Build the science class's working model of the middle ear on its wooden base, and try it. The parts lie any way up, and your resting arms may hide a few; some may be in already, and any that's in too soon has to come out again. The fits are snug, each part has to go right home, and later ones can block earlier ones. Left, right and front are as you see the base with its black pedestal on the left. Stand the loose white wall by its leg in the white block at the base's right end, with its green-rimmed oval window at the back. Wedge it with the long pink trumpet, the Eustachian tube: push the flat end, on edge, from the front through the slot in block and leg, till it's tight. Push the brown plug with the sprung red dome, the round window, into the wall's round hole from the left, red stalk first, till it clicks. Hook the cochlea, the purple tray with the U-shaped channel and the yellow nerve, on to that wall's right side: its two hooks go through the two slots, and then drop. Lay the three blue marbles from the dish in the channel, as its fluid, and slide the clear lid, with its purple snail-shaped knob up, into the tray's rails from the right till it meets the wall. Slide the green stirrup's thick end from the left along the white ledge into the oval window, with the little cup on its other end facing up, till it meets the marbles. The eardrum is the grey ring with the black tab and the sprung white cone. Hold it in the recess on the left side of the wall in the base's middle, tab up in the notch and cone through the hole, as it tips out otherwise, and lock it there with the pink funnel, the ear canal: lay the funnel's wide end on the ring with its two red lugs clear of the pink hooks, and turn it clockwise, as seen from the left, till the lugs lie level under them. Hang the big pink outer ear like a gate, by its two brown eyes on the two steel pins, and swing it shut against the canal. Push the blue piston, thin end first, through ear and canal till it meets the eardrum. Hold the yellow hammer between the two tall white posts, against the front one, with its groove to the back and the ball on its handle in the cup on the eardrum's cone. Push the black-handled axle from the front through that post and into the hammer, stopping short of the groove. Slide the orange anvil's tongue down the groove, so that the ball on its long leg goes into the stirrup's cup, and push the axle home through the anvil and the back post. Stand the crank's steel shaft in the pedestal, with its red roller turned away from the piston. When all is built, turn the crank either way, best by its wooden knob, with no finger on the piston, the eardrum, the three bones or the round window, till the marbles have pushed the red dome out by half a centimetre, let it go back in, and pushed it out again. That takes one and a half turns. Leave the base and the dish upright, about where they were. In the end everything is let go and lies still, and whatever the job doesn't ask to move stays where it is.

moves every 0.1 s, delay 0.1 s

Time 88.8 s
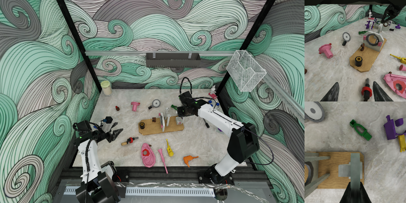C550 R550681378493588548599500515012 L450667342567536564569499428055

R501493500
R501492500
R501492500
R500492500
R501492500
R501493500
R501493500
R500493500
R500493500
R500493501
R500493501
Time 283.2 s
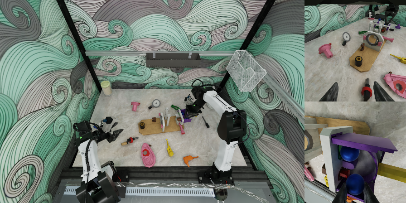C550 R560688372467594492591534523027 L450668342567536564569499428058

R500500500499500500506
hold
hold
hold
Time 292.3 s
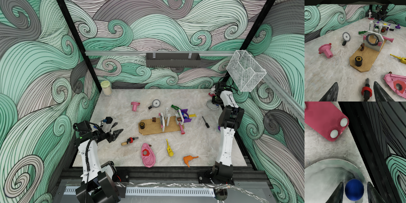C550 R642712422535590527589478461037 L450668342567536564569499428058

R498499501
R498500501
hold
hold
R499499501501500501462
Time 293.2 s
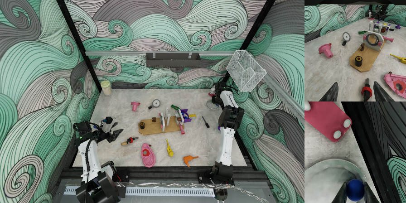C550 R642711423533590528590479462026 L450668342567536564569499428058

R500502498
R499503497
R499503497
R499503497
R500501498
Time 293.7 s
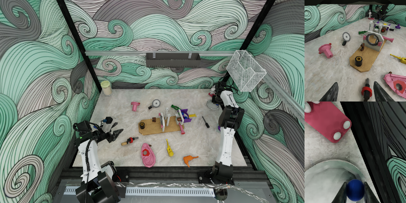C550 R642711423533590528590479462026 L450668342567536564569499428058

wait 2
R500490499
R500481499
R500472498
R500466500
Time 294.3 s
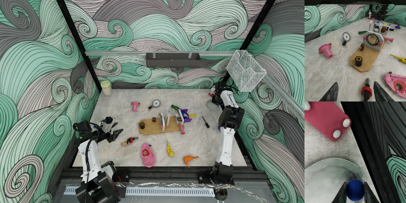C550 R642708423533590528590479462026 L450668342567536564569499428058

R486476493500503501490
R472489483498505503490
R471498480496506503490
R466479486504510503490
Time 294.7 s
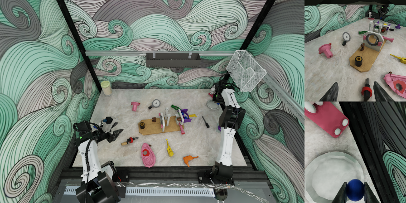C550 R638709417531593520590479461026 L450668342567536564569499428058

R466461493511515502490
R468456490513518502490
R469456492513518501490
R468462489511517501490
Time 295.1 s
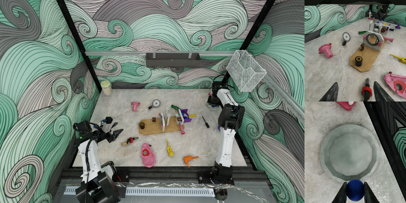C550 R626704413530593521585483450026 L450668342567536564569499428058

R465468486509517502490
R472473488508514501490
R472472486507513501490
R472471483506513501490
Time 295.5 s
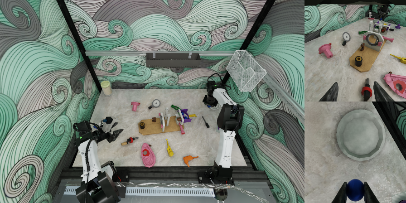C550 R616700409530593521580487441026 L450668342567536564569499428058

R468470479505514501490
R475472483504511500490
R474473481504511500490
R473474478503511500490
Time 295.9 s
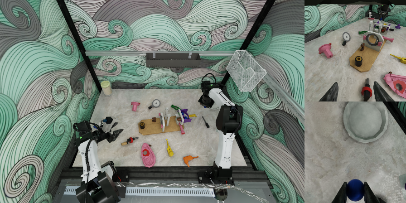C550 R604696404530593521574491434026 L450668342567536564569499428058

R469474473503512500490
R477475480503510500490
R475474480503510500490
R475475478503511500490
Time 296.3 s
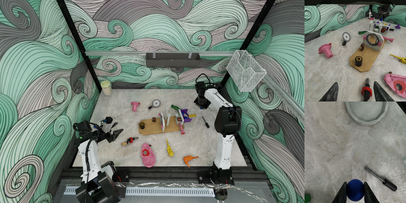C550 R595694399530594519570492429026 L450668342567536564569499428058

R470474474503512500490
R478476479503510500490
R476475479503510500490
R476475477503511500490
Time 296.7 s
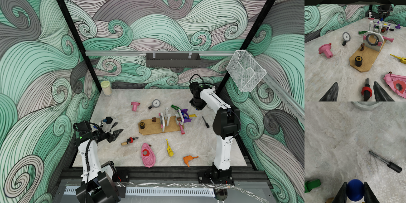C550 R584690394529594519565495424026 L450668342567536564569499428058

R471474474503512500490
R479475479503509500490
R478474480503509500490
R481474482503509500490
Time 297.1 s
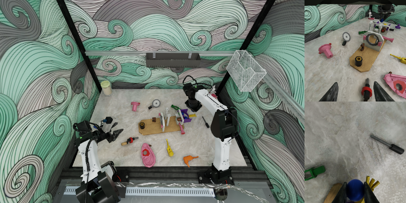C550 R574688388529594517560496420026 L450668342567536564569499428058

R481473483504509500490
R482473485504508500490
R487475488504506500490
R491475489504505500490
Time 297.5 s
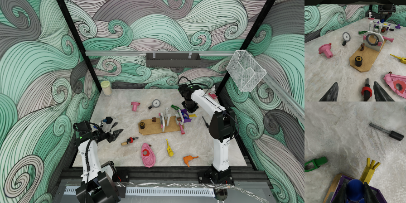C550 R568687385529595516555497416026 L450668342567536564569499428058

R494477490503505500490
R494476490503504500490
R493476491503503500490
R493477491503503500490
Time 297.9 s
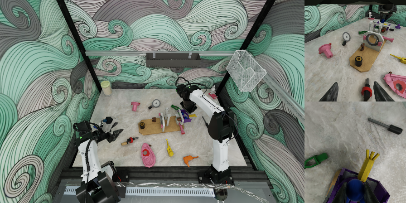C550 R565685383529595515552498415026 L450668342567536564569499428058

R494478491503503500490
R494479491503503500490
R495479492503503500490
R498480493503502499490
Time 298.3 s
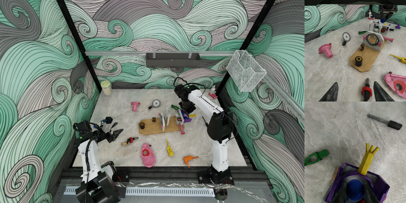C550 R563685381529595515551498414026 L450668342567536564569499428058

R500480495502502499490
R501481495
R502481496
R502484495
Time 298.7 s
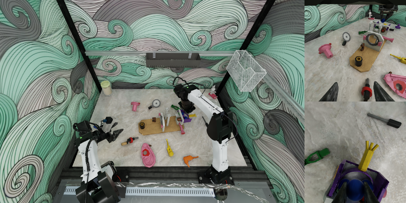C550 R562683381529595516550499413026 L450668342567536564569499428058

R502487495
R502490497
R502492499
R502494501
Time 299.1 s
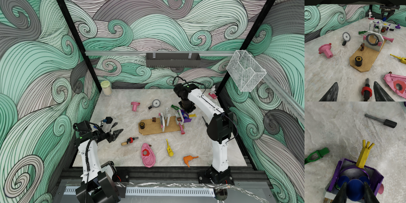C550 R562681380529594515549499413026 L450668342567536564569499428058

R501497501
hold
hold
hold
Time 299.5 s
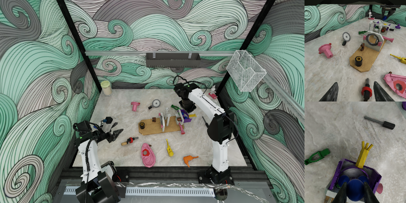C550 R563679380530594516549499413026 L450668342567536564569499428058

R500509502501500501490
R500515504
R500519504502500501490
R500520504
R501518503501500501490
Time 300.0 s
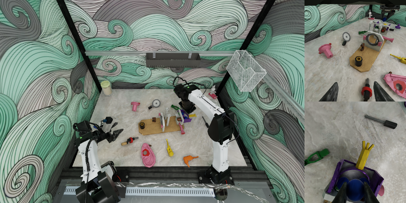C550 R563683380530594516549499413026 L450668342567536564569499428058

R501515503500500501490
R501513502
R501513501
R501515500
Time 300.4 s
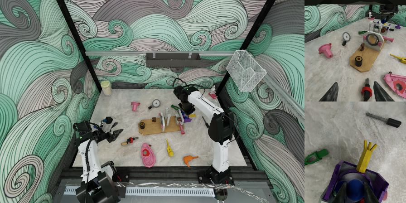C550 R563686380530594517549500413026 L450668342567536564569499428058

R500514501
R500511501
R500508501
R500507500
